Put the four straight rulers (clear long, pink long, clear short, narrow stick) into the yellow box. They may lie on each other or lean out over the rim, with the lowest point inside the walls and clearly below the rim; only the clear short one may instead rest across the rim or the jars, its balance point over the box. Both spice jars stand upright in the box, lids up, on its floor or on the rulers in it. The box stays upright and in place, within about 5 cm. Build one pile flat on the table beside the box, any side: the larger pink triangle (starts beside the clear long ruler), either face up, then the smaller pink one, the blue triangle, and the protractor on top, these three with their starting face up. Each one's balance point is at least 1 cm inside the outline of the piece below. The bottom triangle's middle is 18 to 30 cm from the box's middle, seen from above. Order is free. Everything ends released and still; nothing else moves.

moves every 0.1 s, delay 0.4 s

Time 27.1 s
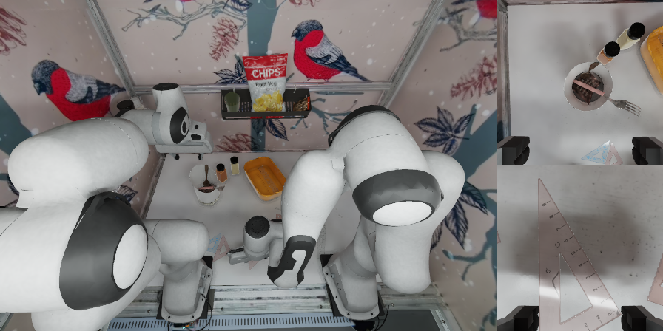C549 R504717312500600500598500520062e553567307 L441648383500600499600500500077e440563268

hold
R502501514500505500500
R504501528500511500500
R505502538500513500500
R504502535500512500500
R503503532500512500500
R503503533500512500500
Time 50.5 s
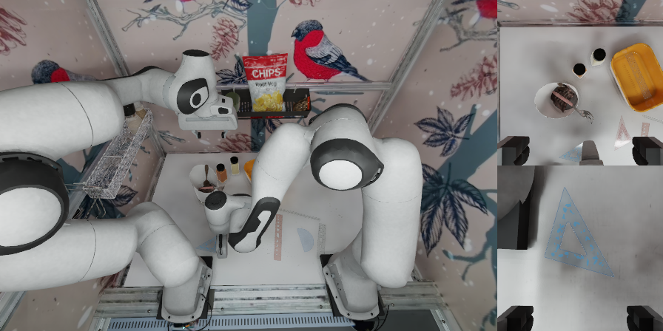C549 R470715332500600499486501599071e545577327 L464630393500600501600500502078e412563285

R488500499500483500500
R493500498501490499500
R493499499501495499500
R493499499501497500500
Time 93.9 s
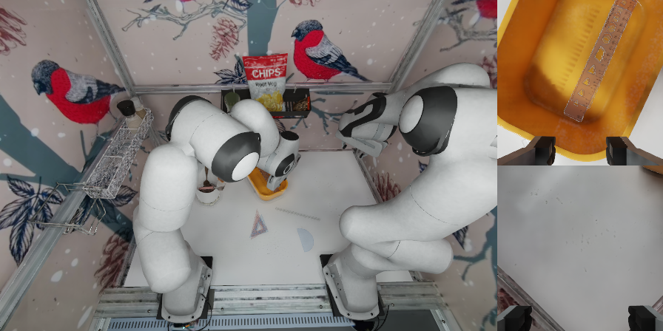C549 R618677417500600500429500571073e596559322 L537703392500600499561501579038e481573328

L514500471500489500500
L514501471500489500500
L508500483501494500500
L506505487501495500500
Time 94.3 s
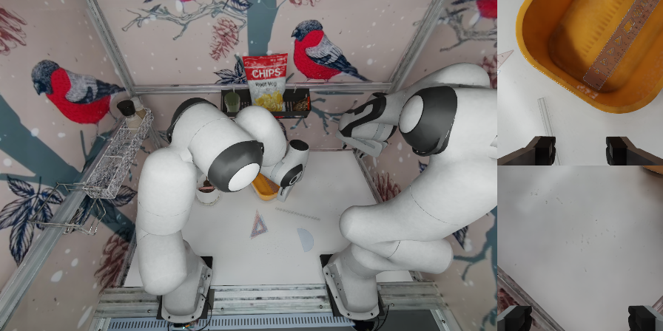C549 R618677417500600500429500571073e596559322 L544703379500600500548500588038e482572323

L504509488501493501500
L508511483501494500500
L507506489501497500500
L501506498500498500500
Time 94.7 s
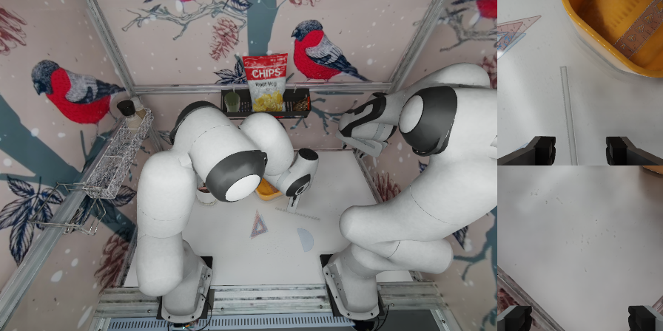C549 R618677417500600500429500571073e596559322 L549703371500600500537501593038e484572319

L499508501500498500500
L501511498
L503510497500498500500
L501507498
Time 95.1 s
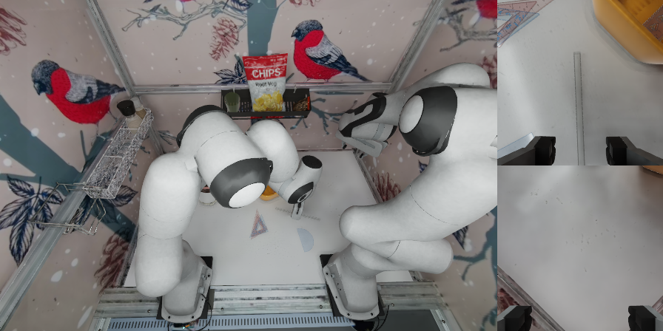C549 R618677417500600500429500571073e596559322 L551707367499600500532500595038e487574317

L501506499
L501507498500499499500
L502507498
L501504499
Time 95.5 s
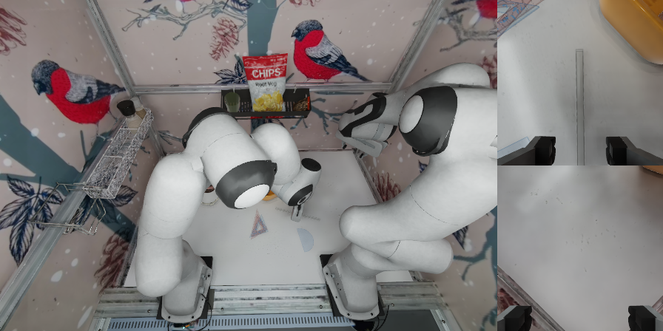C549 R618677417500600500429500571073e596559322 L551711366499600500530501596038e489576318

hold
hold
hold
hold
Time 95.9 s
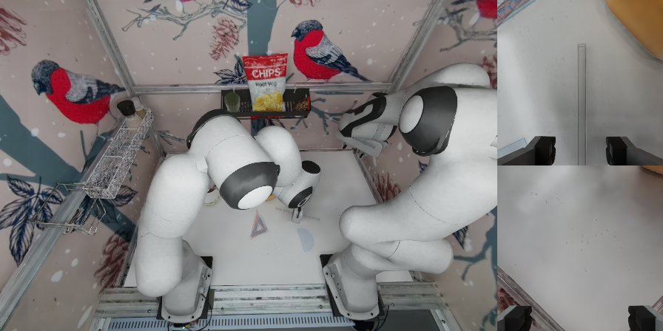C549 R618677417500600500429500571073e596559322 L552713365500600500529500596038e490577319

L499509500
L498516501
L499520502
L501514502
L503509501
L501508500
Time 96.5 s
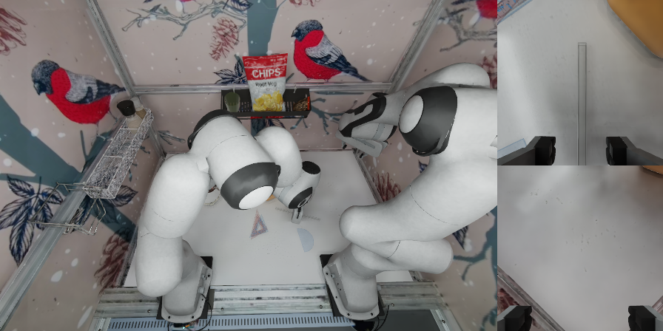C549 R618677417500600500429500571073e596559322 L551716365500600500529501596038e491578319

L501510501
L501509501
L502506501
L501506500
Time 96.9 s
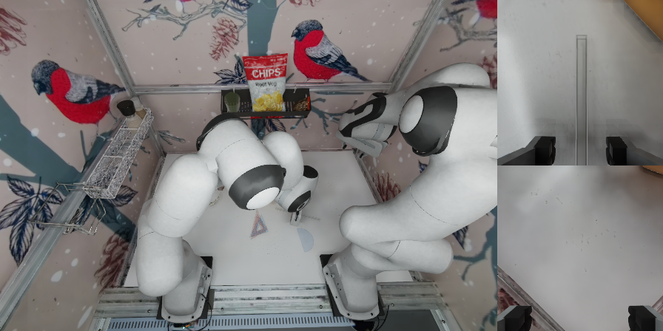C549 R618677417500600500429500571073e596559322 L551720365500600500529500596038e494581321

L501507500
L501505501
L501502501
hold
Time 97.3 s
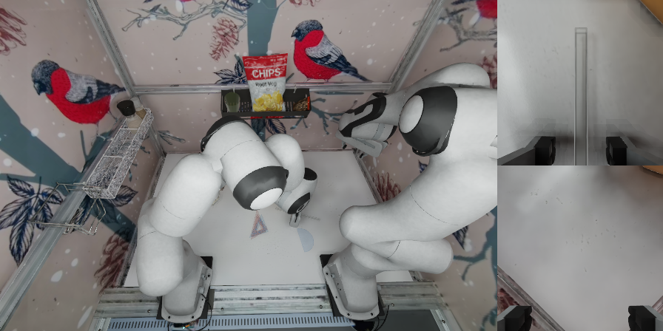C549 R618677417500600500429500571073e596559322 L551723365500600500529500596038e496583322

hold
hold
L500500500500500501495
L500500500500500501495
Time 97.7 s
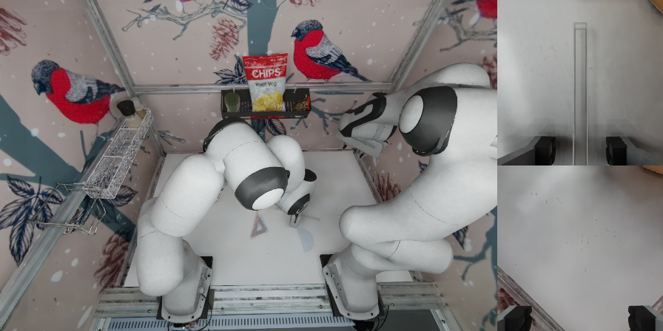C549 R618677417500600500429500571073e596559322 L551724366500600500529500596038e497584322

L501500500500500500495
L500500500501500500495
L500501500500500500495
L500501500500500500495
L500500500500500500495
L500500500500500500495
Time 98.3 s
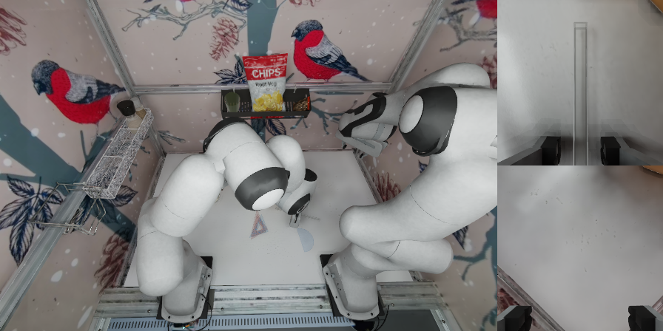C549 R618677417500600500429500571073e596559322 L552724366500600500529500596029e497584322

L500500500500500500495
L500500500500500500495
L500500500500500500495
L500500500500500500495
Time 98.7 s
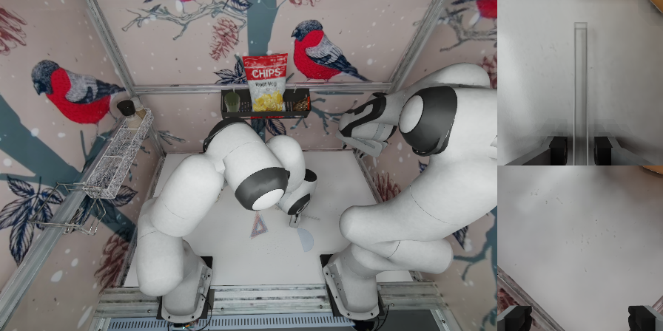C549 R618677417500600500429500571073e596559322 L551724366499600500529500596012e497584322

L500500500500500500495
L500500500500500500495
L500493500500500500508
L500486500
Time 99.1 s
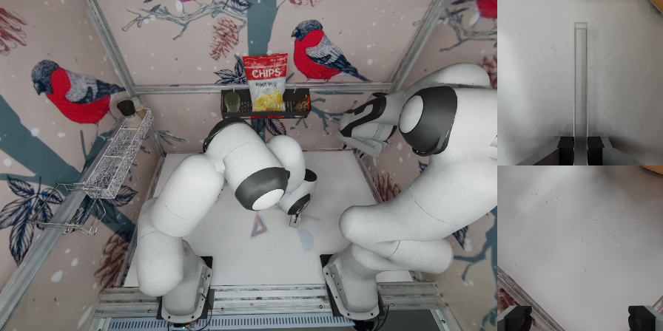C549 R618677417500600500429500571073e596559322 L551724366499600500529500596009e497584322

L499474500
L498468500
L498464499
L498462499
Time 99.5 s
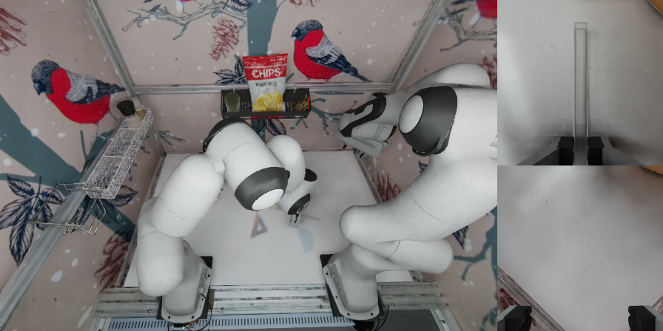C549 R618677417500600500429500571073e596559322 L552723366500600500529500596009e496583321

L498477499
L498493499
L498505500
L500502500
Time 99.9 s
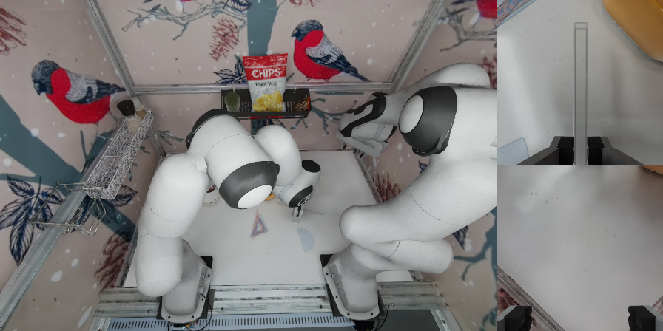C549 R618677417500600500429500571073e596559322 L552708366500600500529500596009e489576318

L501497500
L500498500
hold
hold
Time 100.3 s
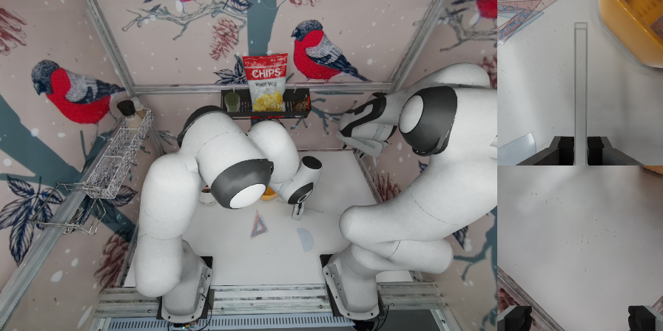C549 R618677417500600500429500571073e596559322 L551707366499600500529500596009e487574317

hold
L495490510500505500500
L489480520500510500500
L483481528500513500500
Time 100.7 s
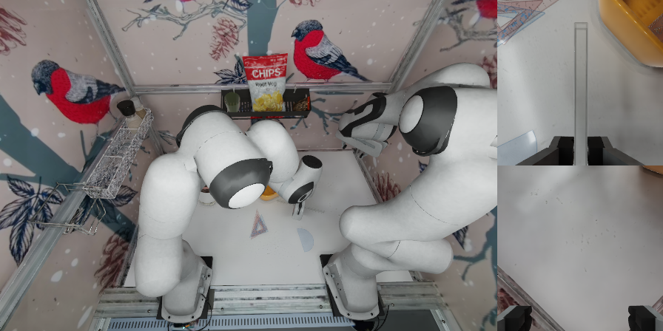C549 R618677417500600500429500571073e596559322 L551706366499600500529500596010e485573317

L482490529500514500500
L483501527500515501500
L485501528500515500500
L486499529500514500500
L485499529500514500500
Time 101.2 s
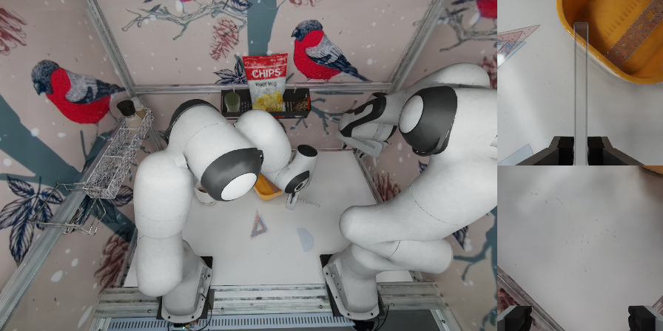C549 R618677417500600500429500571073e596559322 L546700376500600500545500589010e481571320

L485500528500515500500
L485499529500515500500
L484499529499515500500
L485499529499514501500
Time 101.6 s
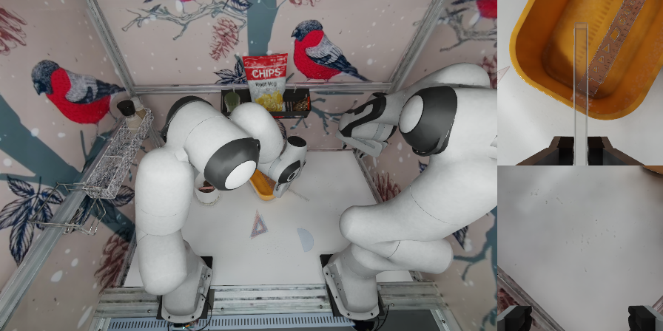C549 R618677417500600500429500571073e596559322 L539700388499600501564500577010e479571325

L485499529500514500500
L485500529500515500500
L485502528500513500500
L485504529500511500500
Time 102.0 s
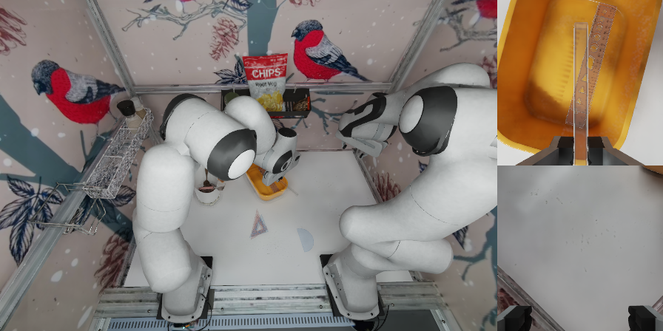C549 R618677417500600500429500571073e596559322 L533700399500600500577500563010e478572330

L489513523500507500500
L491522518
L498528508
L502525503
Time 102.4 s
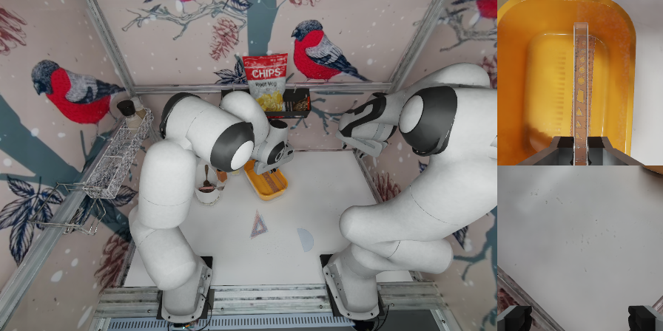C549 R618677417500600500429500571073e596559322 L525700412500600501589500545010e477575336

L502518499
L501508501
L500508501
L501509501
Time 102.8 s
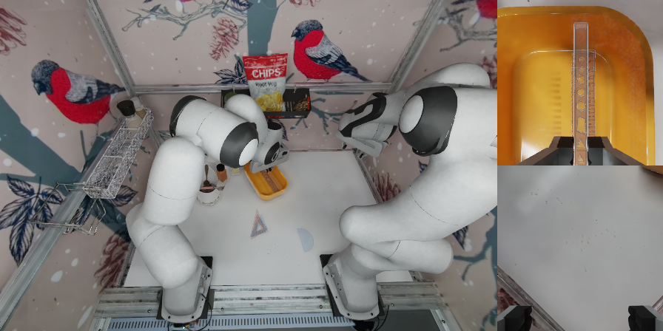C549 R618677417500600500429500571073e596559322 L523711417499600500590500543010e479580342

L501511500
L501509501
L501506501
L501507501
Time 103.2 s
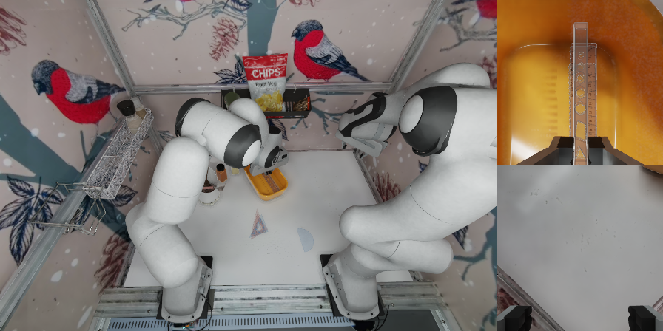C549 R618677417500600500429500571073e596559322 L522714416499600500590500543010e481583344

L501508500
L501506500
L501502501
hold
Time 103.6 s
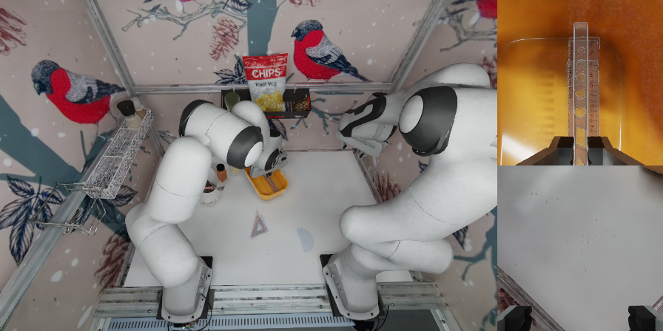C549 R618677417500600500429500571073e596559322 L522718417499600501590500543010e482585345

hold
hold
hold
hold
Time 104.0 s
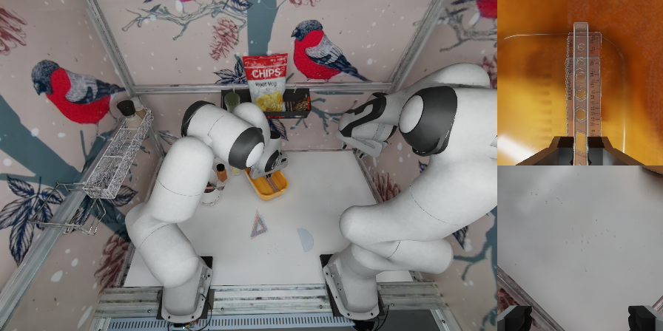C549 R618677417500600500429500571073e596559322 L523719417499600501590500543010e482586346

hold
hold
hold
L500500500500500500533
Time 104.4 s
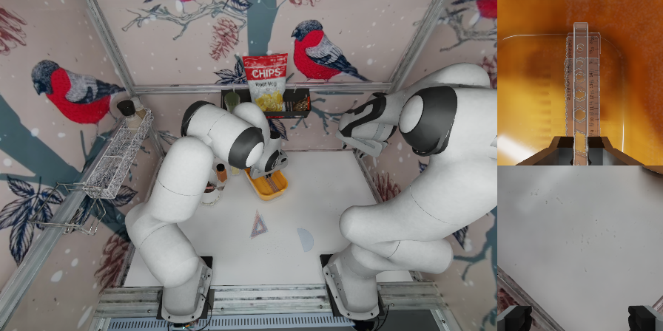C549 R618677417500600500429500571073e596559322 L523719417500600501590500543010e482586346

L500500500500500500533
L500500500500500500522
hold
hold
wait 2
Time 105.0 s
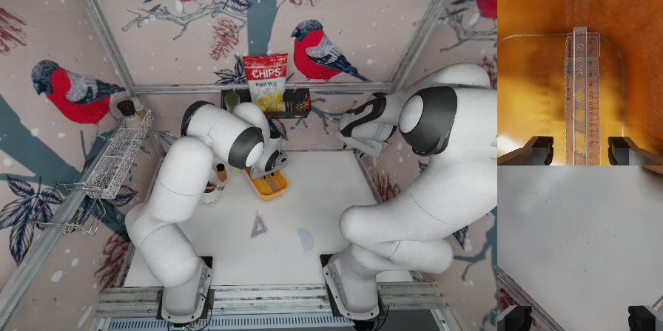C549 R618677417500600500429500571073e596559322 L523719417500600501590500543042e482586346

L500489500
L500478500
L499467499
L498465498
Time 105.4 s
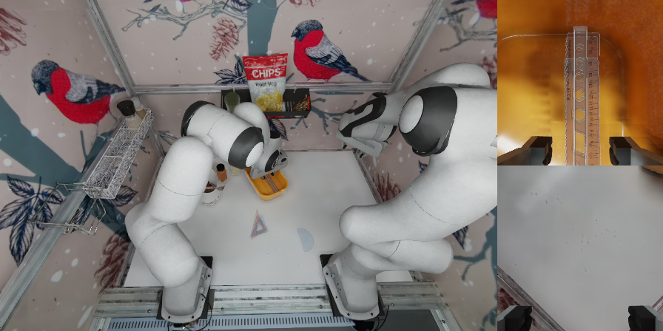C549 R618677417500600500429500571073e596559322 L523719417500600501590500543043e482585346

L504473486
L509478475500501501500
L513489467500502501500
L512495469500502501500
